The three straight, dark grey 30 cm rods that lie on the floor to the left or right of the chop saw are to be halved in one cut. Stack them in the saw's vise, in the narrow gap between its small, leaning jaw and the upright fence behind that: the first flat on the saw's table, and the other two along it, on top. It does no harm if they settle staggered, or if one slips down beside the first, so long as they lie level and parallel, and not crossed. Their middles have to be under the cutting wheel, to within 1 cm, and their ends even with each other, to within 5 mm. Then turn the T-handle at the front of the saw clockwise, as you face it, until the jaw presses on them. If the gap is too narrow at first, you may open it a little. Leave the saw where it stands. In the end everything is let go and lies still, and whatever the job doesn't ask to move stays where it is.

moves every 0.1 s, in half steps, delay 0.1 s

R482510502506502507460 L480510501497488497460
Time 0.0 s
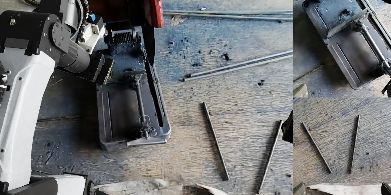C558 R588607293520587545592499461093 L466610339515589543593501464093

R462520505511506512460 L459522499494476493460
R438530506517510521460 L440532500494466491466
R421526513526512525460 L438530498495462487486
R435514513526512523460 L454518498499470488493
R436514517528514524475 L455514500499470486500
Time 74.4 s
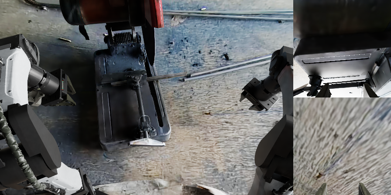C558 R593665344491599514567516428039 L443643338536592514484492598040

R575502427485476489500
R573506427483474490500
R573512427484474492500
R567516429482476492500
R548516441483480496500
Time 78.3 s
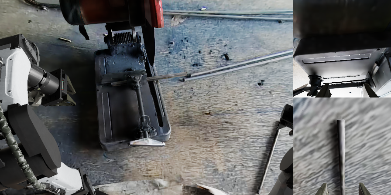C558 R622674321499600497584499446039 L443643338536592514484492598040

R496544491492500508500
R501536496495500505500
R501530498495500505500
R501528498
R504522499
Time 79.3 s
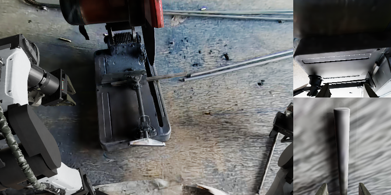C558 R620684319493599489584500446039 L443643338536592514484492598040

R507506504
R507504504
R507504504
R507504504
R505504505
R503504503
R500504502
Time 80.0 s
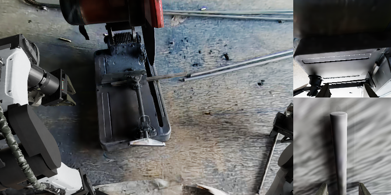C558 R621685319494599489584500446039 L443643338536592514484492598040

R500504502
R500504502
hold
hold
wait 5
R500504500500500500460
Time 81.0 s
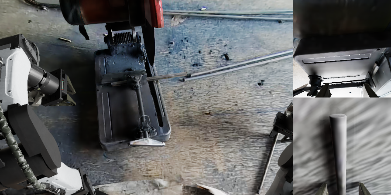C558 R621685319494599489584500446039 L443643338536592514484492598040

R500504500500500500460
R496502501499500502483
R496502499499500502491
R496504499499500502491
R496502499500500500491
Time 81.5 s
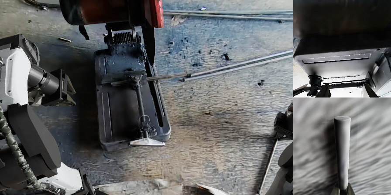C558 R622685319494599489584499446010 L443643338536592514484492598040

R496492499
R496484499502500500491
R496454501507500496491
R492424502512502491491
R469412516514506497491
R449400528515512501491
R439392539515516503491
R424384543514518505491
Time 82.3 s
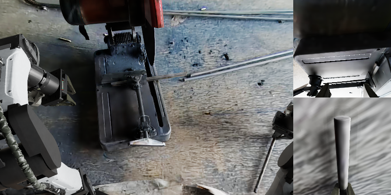C558 R618683321493599491583501444010 L443643338536592514484492598040

R419378542514522507491
R418376538512524509491
R438388523512522507491
R435392519512522507491
R428394519510524508491
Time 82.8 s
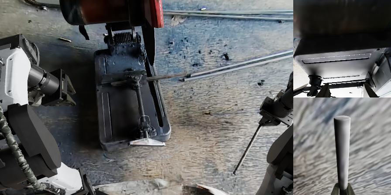C558 R605675331486599497577509437010 L443643338536592514484492598040

R420388527511526510491
R432392524512522507490
R428392525514522507491
R425396522512524509490
R418390526515526511491
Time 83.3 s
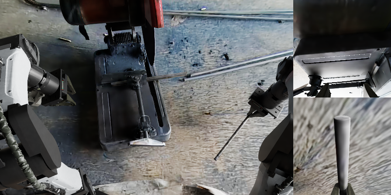C558 R594670337482598500571513431010 L443643338536592514484492598040

R433394522514522509490
R427392523516522508490
R426390526518524508490
R419390529519528510490
R432396524520522508490
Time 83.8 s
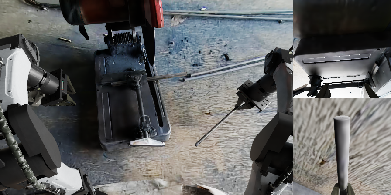C558 R582665342477597504562518424010 L443643338536592514484492598040

R429396529523524509490
R428398533523526509490
R418400538523528511490
R433408528521524509490
R427408530523524509490
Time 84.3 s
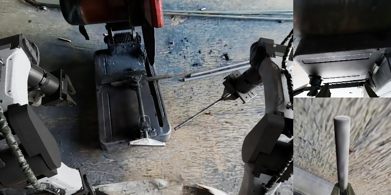C558 R567660350474596513552525418010 L443643338536592514484492598040

R425408530525526509490
R418404536527528510490
R433406530527522508490
R430406535529524510490
R429410537529526510490
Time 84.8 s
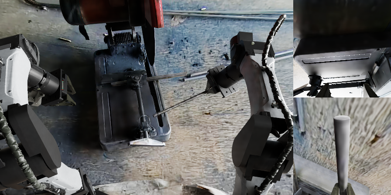C558 R555657354473594519543529415010 L443643338536592514484492598040

R419410542531530511490
R436408536529524508490
R433408536530524507490
R433408540532528507490
R427410546536530506490
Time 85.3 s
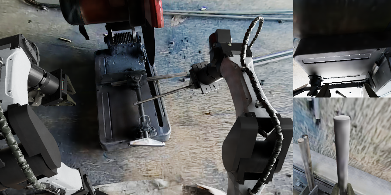C558 R541657360473592527532535412010 L443643338536592514484492598040

R444408540534526504490
R441410545534524506490
R447410547534526506490
R451414546534526506490
R461420542532524505490
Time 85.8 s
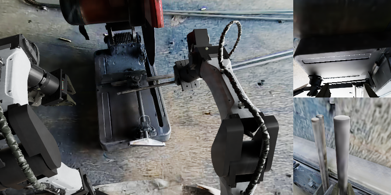C558 R528657365476590537522542412010 L443643338536592514484492598040

R469430542528518504490
R479434542526514504490
R490440544524512505490
R495442540523510503490
R497442538521508503490
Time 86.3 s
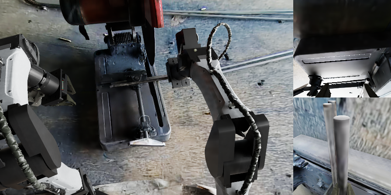C558 R523657369478588542517545413010 L443643338536592514484492598040

R496440542523508503490
R496442546523508503490
R495444550525508502491
R494446555526508504491
R496442552526510504491
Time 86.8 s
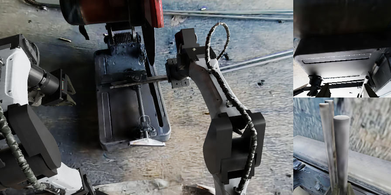C558 R522659369478589539518543412010 L443643338536592514484492598040

R496436552528512504491
R497432550530512503491
R498430552530512503491
R497430550530512505491
R497430550530512505491
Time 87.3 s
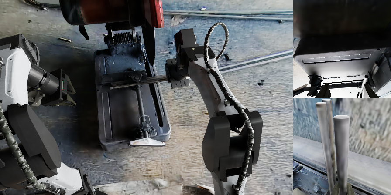C558 R522660369478590538518542411010 L443643338536592514484492598040

R497432550530512505491
R497434550530512505491
R497434550530510505491
R497436550530510507491
R497436550530510507491
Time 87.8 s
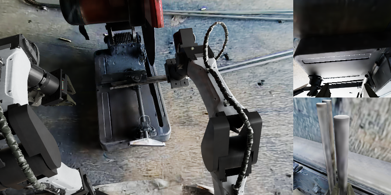C558 R522660369479590538518541411010 L443643338536592514484492598040

R497436550530510507491
R497436550530510507491
R497436550530510507491
R497436550530510507491
R497436550530510507491
R497436550530510507491
R497436550530510507491
R500500500500500500491
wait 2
R499496502
R500480502504500501491
R500462500509500502491
R502442500517504502491
R504422501527508502491
R501422514527508502491
R500422527527506502491
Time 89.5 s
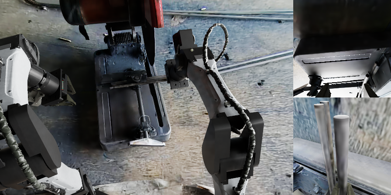C558 R522659368481590540516543411010 L443643338536592514484492598040

R496428536523502503491
R495428540524502505491
R494436545524502507491
R491452547523502509491
R490458552523502511491
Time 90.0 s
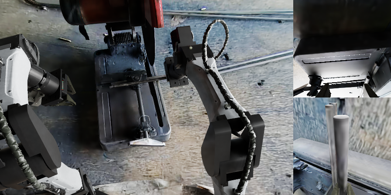C558 R522656368485590541517543411010 L443643338536592514484492598040

R489462556523502511491
R489462556525502511491
R489462556526502512491
R489462556527502512491
R489462556527502512491
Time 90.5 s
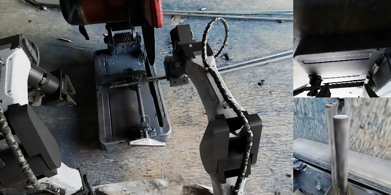C558 R522656368485591539518542411010 L443643338536592514484492598040

R489462556527502512491
R489462556527504512491
R488462554527504512491
R488462554527504512491
R488462554527504512491
R488462554527504512491
R488462554527504512491
R488462554527502512491
R488462554527502512491
R488462554527504512491
R500500500500500500491
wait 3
R503486495504500501491
R504472489507500503491
R502458489514502507491
R501438494523502511491
R501436496523500509491
R500436498520498508491
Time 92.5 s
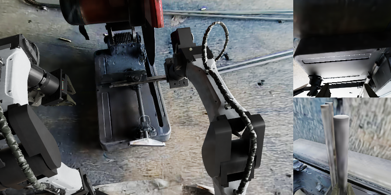C558 R522656368484589542515544412010 L443643338536592514484492598040

R500442498516496507491
R501450496512496505491
R504466481502494501491
R503476470498492499491
R503480470496492499491
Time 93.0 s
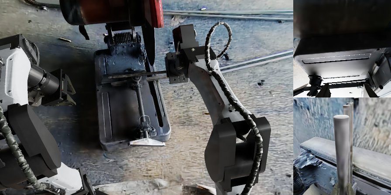C558 R522650371483584551511553416010 L443643338536592514484492598040

R500488473496492499490
R500502482494494499490
R499514488493496497490
R500516492495498497490
R500512498
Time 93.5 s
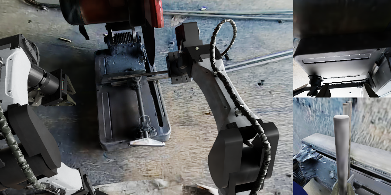C558 R522647368481584550513553416010 L443643338536592514484492598040

R500510500
R499504504
R499502504
R499502504
R499502504
R499502504
R499502504
R501502504
R501502504
R501502504
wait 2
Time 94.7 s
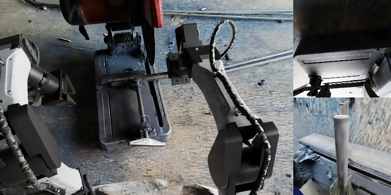C558 R523648368481585549514552416010 L443643338536592514484492598040

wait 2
R497508515499498502491
R494512528499498504491
R492512529
R495514524499498504491
R496512517497498505491
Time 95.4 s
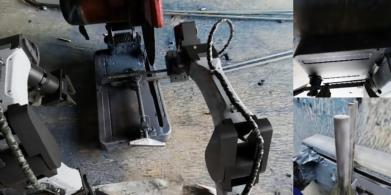C558 R522649372481584550514553416010 L443643338536592514484492598040

R496506519499498506491
R498506517499498506491
R499510513
R497512513
R495514515
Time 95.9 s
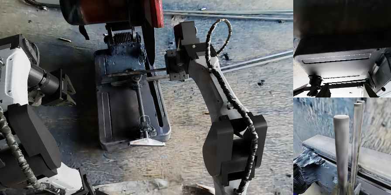C558 R521651375479584551513554417010 L443643338536592514484492598040

R496512511
R497508507
R497502505
R499498502
R499498502
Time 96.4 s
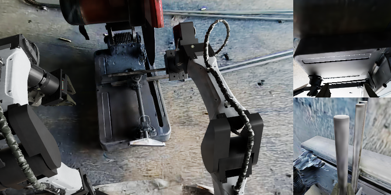C558 R521653376479584550513553417010 L443643338536592514484492598040

hold
hold
hold
R500506498
R500504498
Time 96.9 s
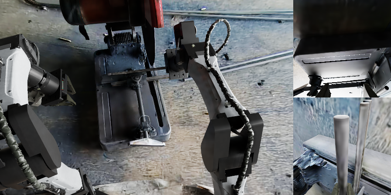C558 R521652377478583551513554417010 L443643338536592514484492598040

hold
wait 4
R500504500
R500508502498500499491
R501514504
R501518504
